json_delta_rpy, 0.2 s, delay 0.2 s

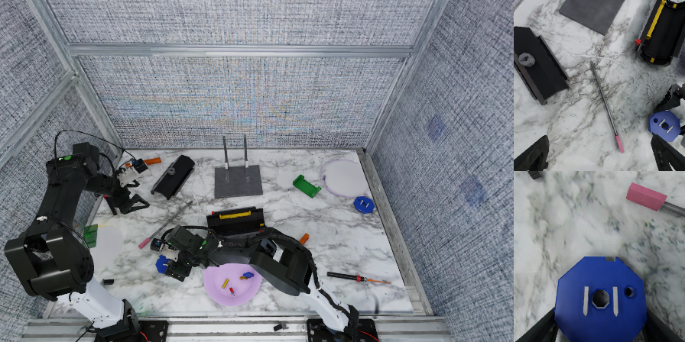R 205 224 18, 9 66 -75, 98 -18 -4, 75. L 359 316 200, 31 -46 -83, -83 -56 0, 95. Camera -126 -51 887, 65 -1 -76, -1 -100 1

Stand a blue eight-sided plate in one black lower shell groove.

{"right": {"position": {"x": 14.3, "y": -25.5, "z": 20.9}, "rotation": {"roll": -2.1, "pitch": 10.7, "yaw": -10.3}, "grip": 0.36}}
